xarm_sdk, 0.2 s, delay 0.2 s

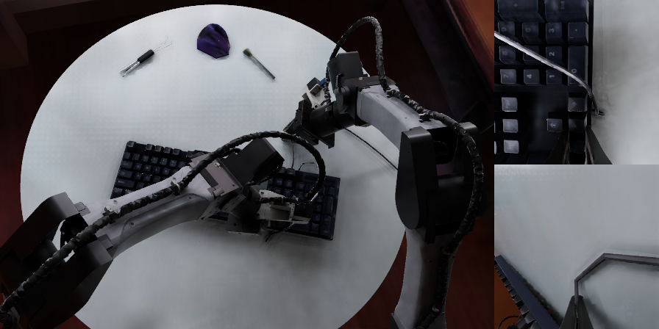R 427 -138 14, 2 63 -78, -19 -76 -62, 2. L 240 -82 48, -6 -45 -89, -98 20 -4, 17. Camera 21 0 868, 37 -6 -93, -2 -100 5
right.set_servo_cartesian([427.3, -137.9, 14.3, -141.5, 5.6, -9.2])
right.set_gripper_position(21)
left.set_servo_cartesian([240.3, -82.4, 48.2, -177.4, -26.8, -103.0])
left.set_gripper_position(156)

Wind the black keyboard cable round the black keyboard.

right.set_servo_cartesian([435.4, -127.8, 24.2, -141.4, 4.6, -9.6])
right.set_gripper_position(0)
left.set_servo_cartesian([237.2, -91.8, 33.6, -175.9, -23.7, -105.2])
left.set_gripper_position(0)
